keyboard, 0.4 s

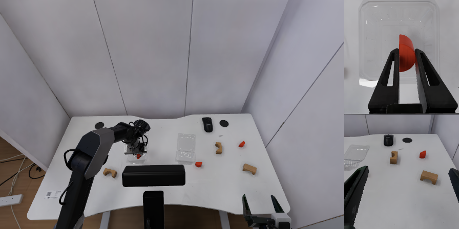R 298 649 177, 2 9 100, 100 2 -2, 92. L -176 812 441, -1 99 17, 100 -1 8, 17. Camera 891, 0 75 66, 100 0 0

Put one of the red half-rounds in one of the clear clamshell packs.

L> f18 w4 k1 q1 x6
